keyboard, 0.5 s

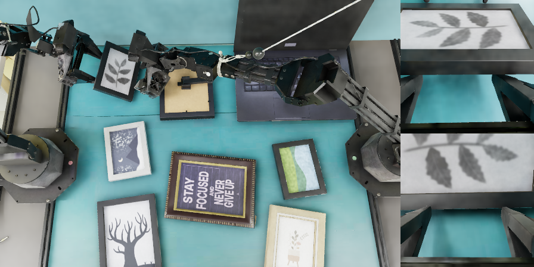R -186 809 423, -72 69 11, 15 1 99, 65. L -295 787 436, 76 64 -11, -14 0 -99, 65. Camera 830, 0 96 29, 100 0 0

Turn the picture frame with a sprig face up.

L> a10 f15 w2 j1
